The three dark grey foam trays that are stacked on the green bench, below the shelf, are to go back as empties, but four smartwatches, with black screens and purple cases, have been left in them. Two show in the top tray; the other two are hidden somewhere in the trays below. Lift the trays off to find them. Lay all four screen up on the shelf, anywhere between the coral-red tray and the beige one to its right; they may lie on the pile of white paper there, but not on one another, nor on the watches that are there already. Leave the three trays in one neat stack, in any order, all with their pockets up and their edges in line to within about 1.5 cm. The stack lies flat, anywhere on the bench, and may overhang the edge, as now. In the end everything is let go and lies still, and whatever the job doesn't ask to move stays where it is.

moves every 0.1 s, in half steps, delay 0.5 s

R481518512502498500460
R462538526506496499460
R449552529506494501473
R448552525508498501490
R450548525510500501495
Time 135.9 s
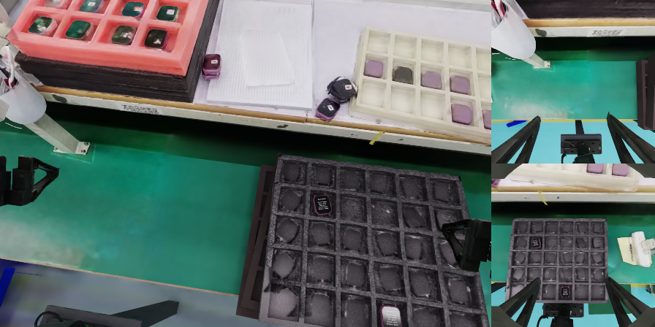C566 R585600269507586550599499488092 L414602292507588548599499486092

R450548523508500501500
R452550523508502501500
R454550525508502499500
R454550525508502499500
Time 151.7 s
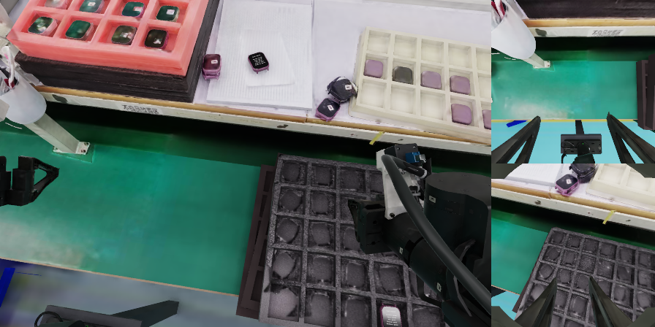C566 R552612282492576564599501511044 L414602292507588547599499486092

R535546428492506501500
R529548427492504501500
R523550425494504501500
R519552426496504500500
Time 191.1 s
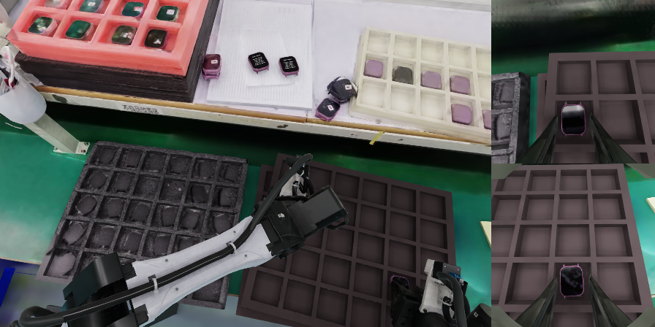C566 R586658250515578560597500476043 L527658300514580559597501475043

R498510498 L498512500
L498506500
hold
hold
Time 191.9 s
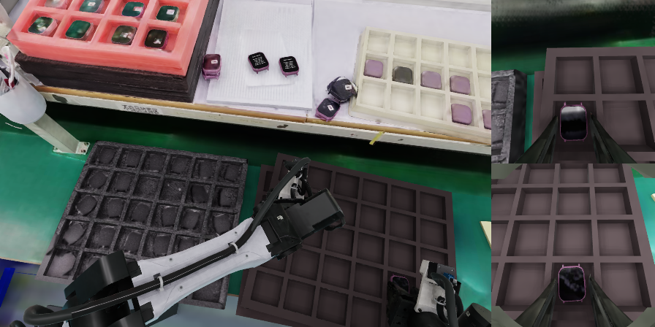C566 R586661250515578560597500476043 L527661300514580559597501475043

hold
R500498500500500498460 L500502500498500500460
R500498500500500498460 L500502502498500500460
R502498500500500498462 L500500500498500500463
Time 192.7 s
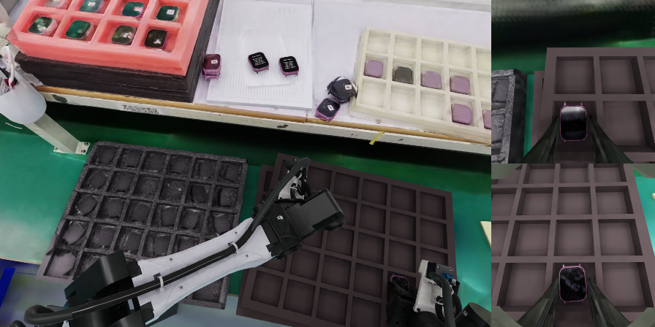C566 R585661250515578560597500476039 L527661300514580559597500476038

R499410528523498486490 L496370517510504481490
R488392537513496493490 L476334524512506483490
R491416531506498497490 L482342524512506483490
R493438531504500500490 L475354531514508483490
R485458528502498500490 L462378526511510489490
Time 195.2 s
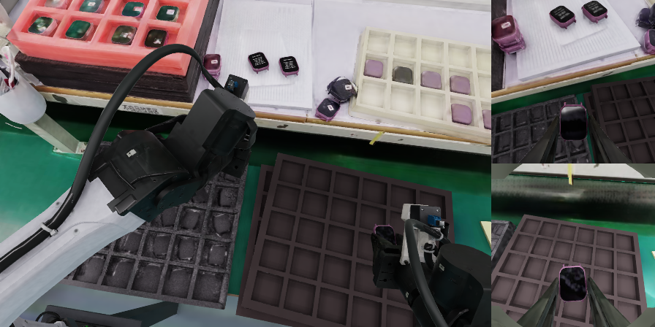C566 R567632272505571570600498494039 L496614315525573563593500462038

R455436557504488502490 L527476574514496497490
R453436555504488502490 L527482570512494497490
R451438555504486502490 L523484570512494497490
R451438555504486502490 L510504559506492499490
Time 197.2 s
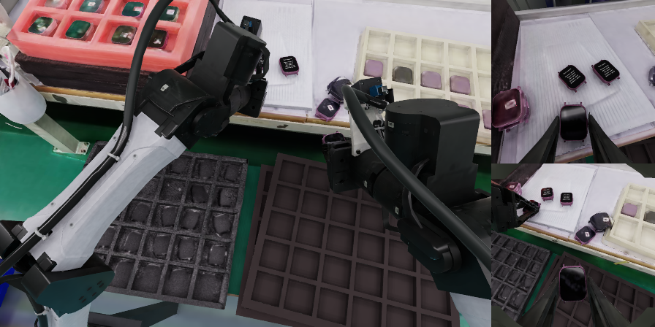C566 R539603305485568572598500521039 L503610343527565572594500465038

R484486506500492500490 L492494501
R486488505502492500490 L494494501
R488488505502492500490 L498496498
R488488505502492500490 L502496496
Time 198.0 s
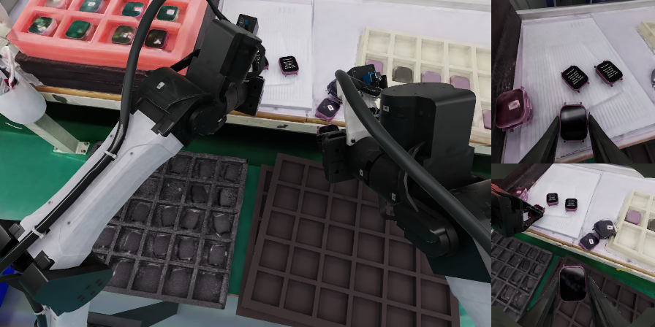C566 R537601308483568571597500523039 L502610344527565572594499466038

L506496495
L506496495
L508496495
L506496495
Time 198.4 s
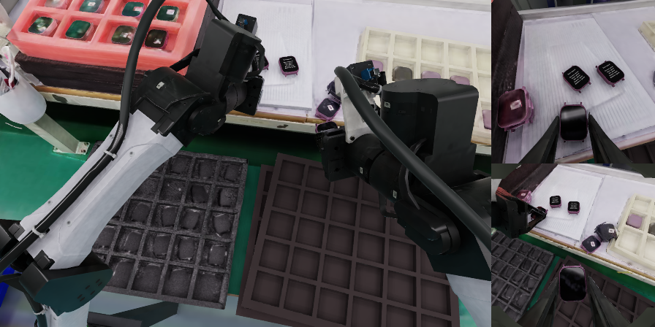C566 R535599308481567571597500526039 L501610344526565572594499467038

L506496495
L506496495
L504496498
L502496498
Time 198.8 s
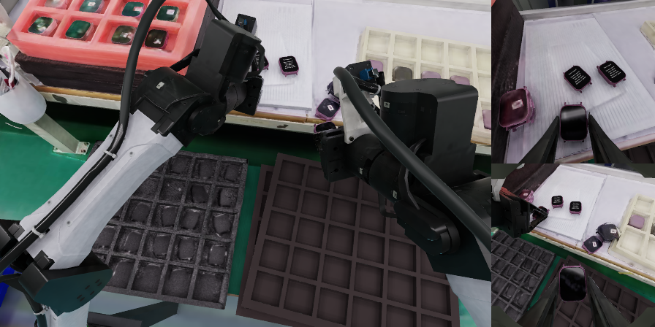C566 R535599308480567571596500527039 L501610344525565572594500467038

L502496498
L502496498
L502496500
L502496500
L502496500
L502496500
L502496500
L502496500
L502496500500500500514
L502496500500500500513
L502496500500500498511
L502498504
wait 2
L504484504506500497500
L505462508514500497500
L494450482512502497500
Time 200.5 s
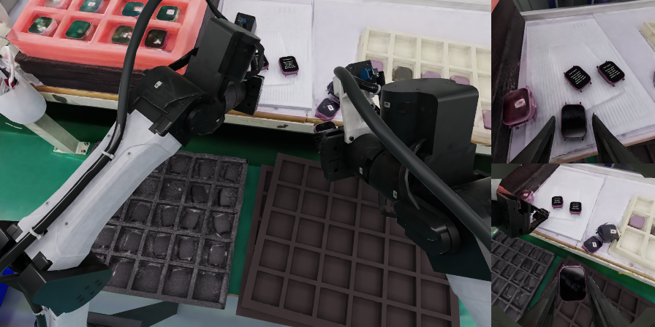C566 R535599308480567571596500527039 L501609343525565572594500467050

L482442456506504499500
L479452452
L478474440496506502500
L473510434489510507500
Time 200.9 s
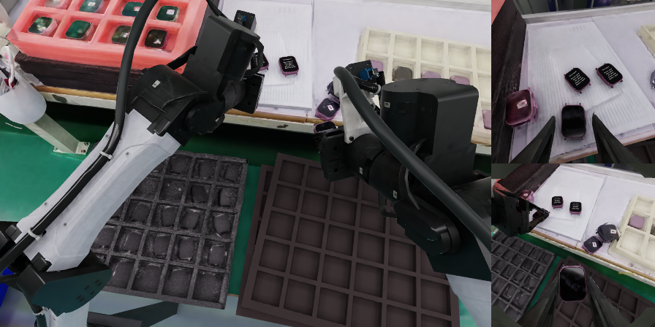C566 R535599308480567571596500527039 L501608344526563573594500467050

L471532425483512512500
L472530420483516510500
L476528416483516508500
L478532416483516508500
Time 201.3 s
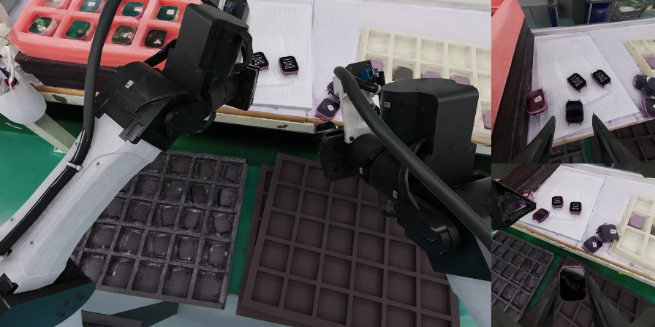C566 R535599308480567571596500527039 L498598339529559575594498466050

L488546417483512508483
L496558420483508508483
L507572429483504508491
L512578437484498506500
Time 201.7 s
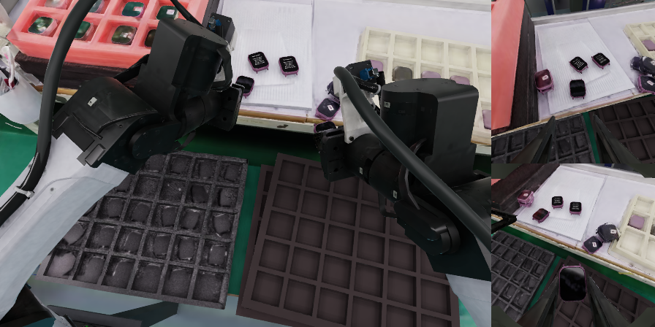C566 R535599308480567571596500527039 L491600327529566569592500461050

L517582448486492503500
L520582458490486503500
L519582464492482503500
L517582466492478505500
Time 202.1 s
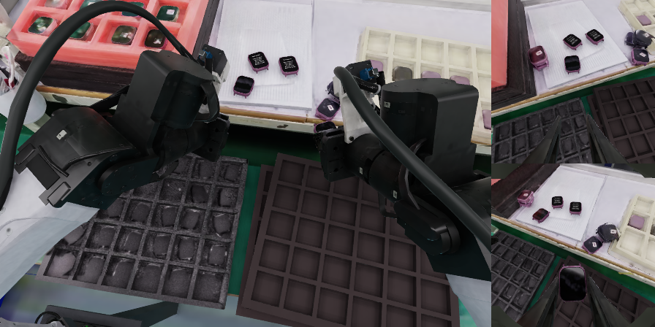C566 R535599308480567571596500527039 L489604315530571563590500457034

L515582468492478505500
L517584470494476505500
R490500523 L519594470493478507500
R480500546502504500490 L523602470491478509500
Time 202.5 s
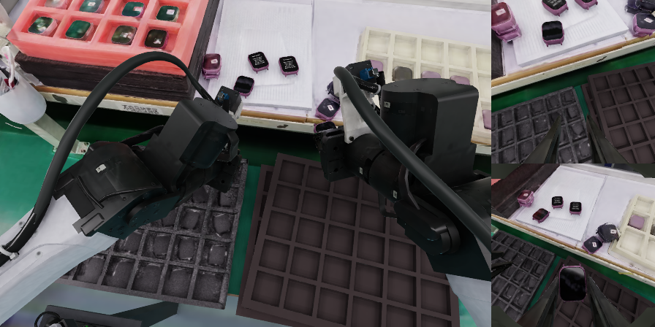C566 R535599308480567571596500527039 L494616306529576558590499456033

R474506561 L529602469491478509500
R470512563500508500490 L533598469493480509500
R474506565502510500490 L541588468495482509500
R476502565502512500490 L543582468495482509500
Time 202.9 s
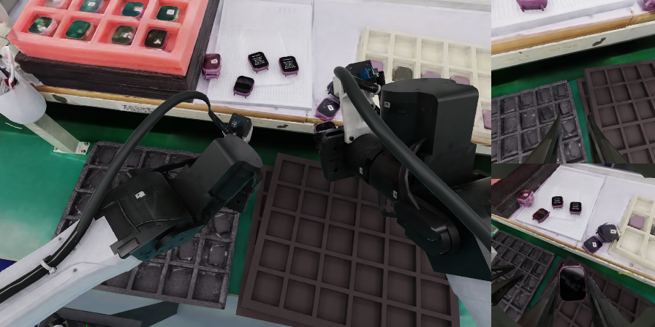C566 R535599309480567572596500527039 L498624300526578558593497462033

R478500564504512500490 L551570469497484506500
R478506562502512500490 L559550470500486504500
R480522558496512498490 L564534472502488502500
R481532556492510499490 L566532473504490504500
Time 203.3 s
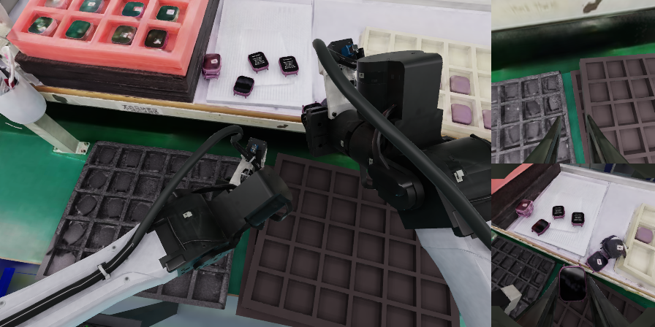C566 R529600320480566573596500526039 L506636293521581555595497468033

R489530535492508499490 L541528486504490504500
R494538521490508497490 L535532489502490504500
R497540512488506497490 L533530489503492506500
R495540513488506497490 L539532486505492506500
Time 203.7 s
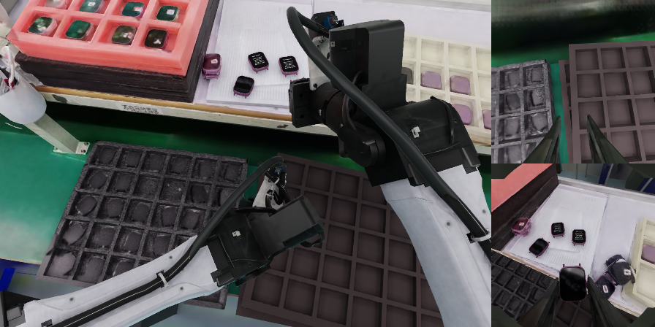C566 R525598331482563576597500523039 L515644288518583554596498471033

R497538508490504497490 L525532488503494506500
R498530504492504497490 L514538495503494506500
R500520500494504499490 L508540499503494506500
R500516500 L508542499505494506500
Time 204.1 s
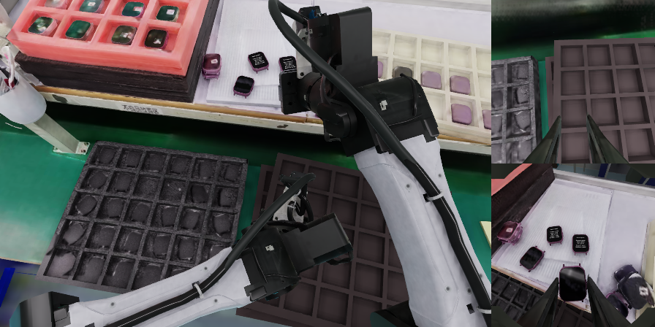C566 R523603338484566573598500521039 L524645284517582554596498473033

R500518500496504498490 L510542497505496506500
R500520500 L510540497505496506500
R500522502496504498490 L508542497505496506500
R500524502496504496490 L508544499503496506500
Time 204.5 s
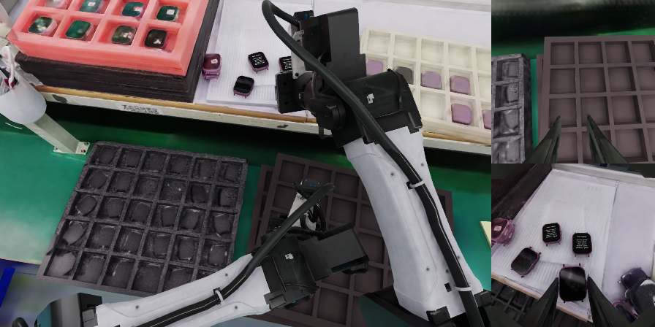C566 R522607340485569571598500520039 L529647282517582554596498473033

R502528500494504497490 L506542499503496506500
R502528500494504497490 L504536500503496506500
R500528500494504497490 L504530500504496504500
R500528500494504497490 L502526500504496504500
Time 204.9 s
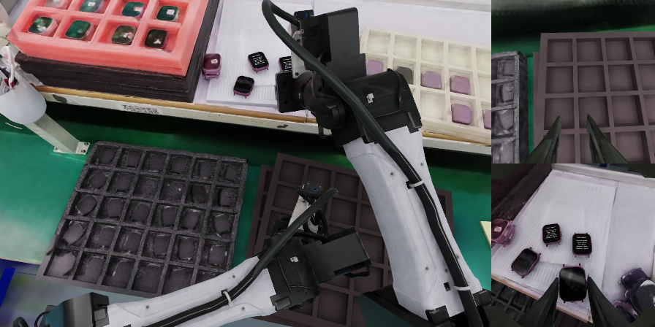C566 R522607340485568571598501520039 L530650281517582554596498473033

R502528500494504497490 L500526500505496506500
R500528500494502497490 L498528500503496506500
R500522500 L498526502503496506500
R500512498 L498524500503496506500
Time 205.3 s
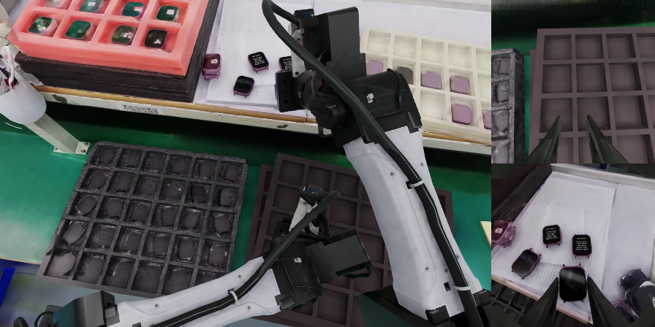C566 R522607341485568572598501520039 L531652281516583554596498474033

R500504498 L498514502
L500506500
hold
hold
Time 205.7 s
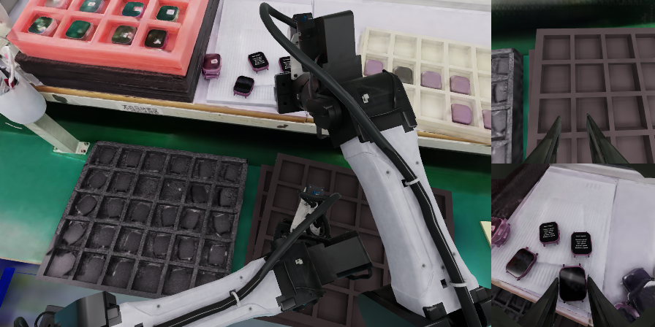C566 R523609341487570571598500519039 L531653281516582555597498474033

hold
hold
hold
hold
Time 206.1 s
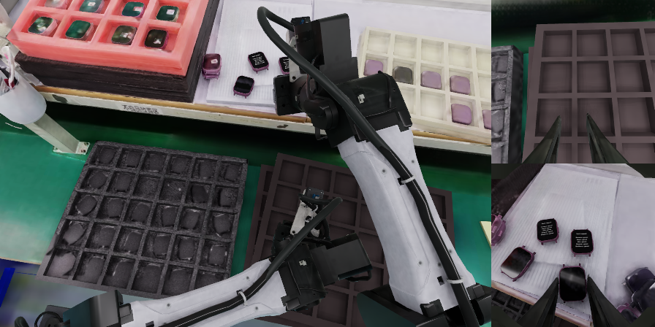C566 R523611341487570570598499519039 L531655281513582556597501476033

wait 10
L500508500
L502516500
L502518500
L498524498
L496526496
L492530497
L487538495
L485542495499502506500
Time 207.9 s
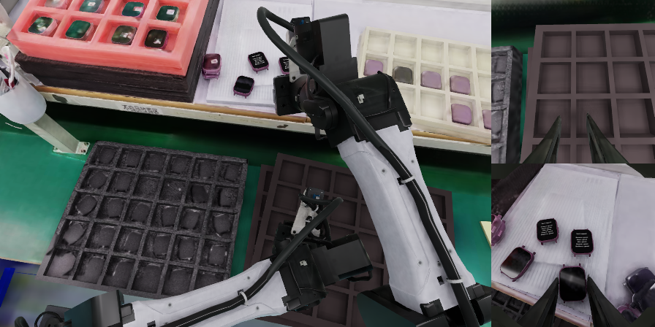C566 R523611341487570570598499519039 L532655281514582556597500476033

L485536495499502506500
L483530496497502506500
L485522495497500506500
L487520495497500506500
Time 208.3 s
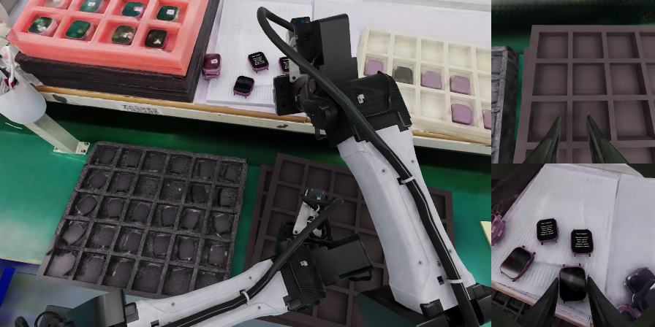C566 R523611341487570570598499519039 L533656281516581557597498476033

L487520495497500506500
L487518495499502506500
L487516495499502506500
L492512497
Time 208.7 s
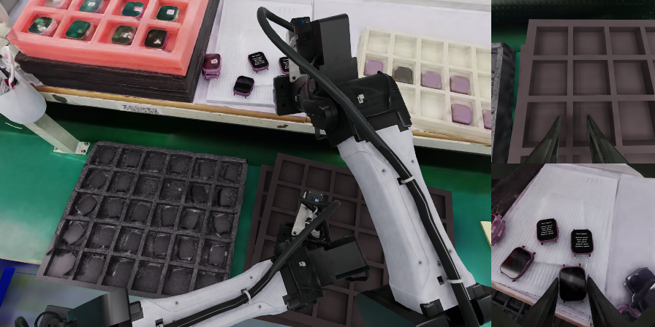C566 R523611341487570570598499519039 L533659281516581557597498476033

hold
hold
hold
hold
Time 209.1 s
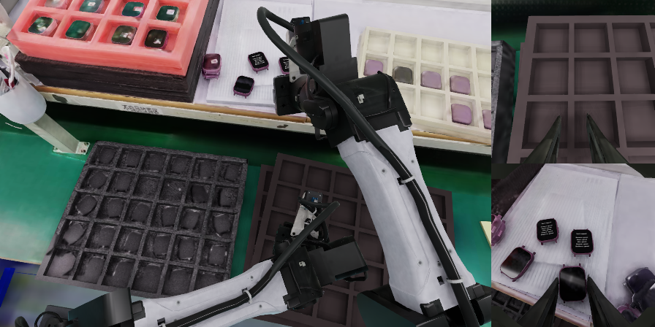C566 R523611341487570570598499519039 L532661281514582556597500476033

hold
hold
R500498500500500502514 L500498500500500498467
R500498500500500502512 L500498500500500498467
R500498500500500500510 L500496500500500498490
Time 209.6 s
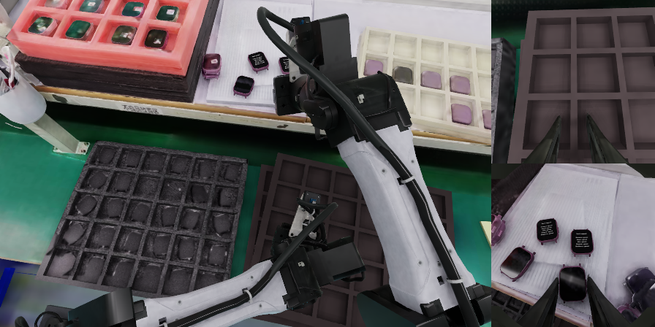C566 R523611341487570570598499519039 L531662281514582556597501475033

R500494500 L500496500500500500492
R500494502 L500498500500500500492
R500494500 L500496500500500498492
R498470504512500503500 L500478500
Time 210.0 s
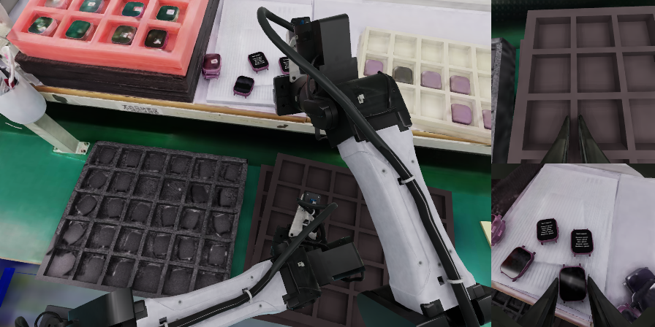C566 R523611341487571570598499519044 L531662281514582556597501475010

R499448508521500506500 L500462500
R506436475517498504500 L478444502
R512436441508498501500 L456426506500498496492
R516454422502496500500 L433432511
R518472416500494498500 L423444514501498494492
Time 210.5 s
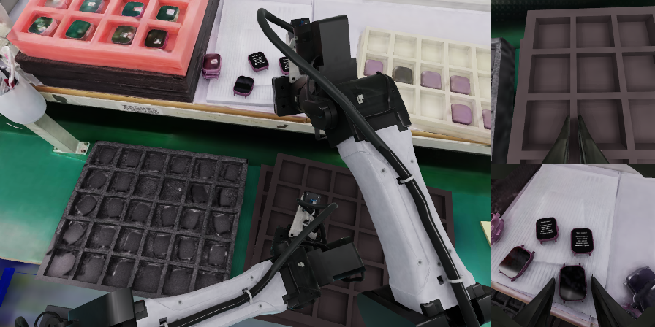C566 R523611341487570570598499519050 L531662281514582556597501475009

R518494418498492498500 L418458524503494492492
R517506424496490496500 L420464526503494490492
R521512426494490497500 L422464524503494490492
R525514427494490499500 L422462522503496490492
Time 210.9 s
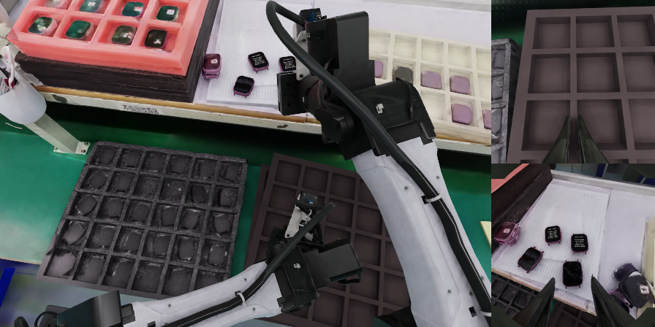C566 R524601334485565575598500519050 L525658279512583555596503474010

R533516430494492499500 L424462524503496490492
R540516434494494499500 L422466524503496492492
R553522443494496497500 L424468522503496492492
R559528446492498497500 L424470520503496492492
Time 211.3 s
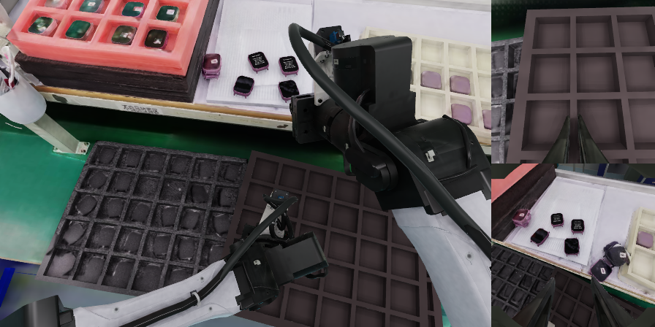C566 R528599321484566573598500521050 L512657280511583554597504475010

R563536450490498497500 L426470519503496490492
R566540451490498497500 L426470521503496490492
R566542451487498495500 L426472519503496492492
R566542451487496495500 L426474519503498492492
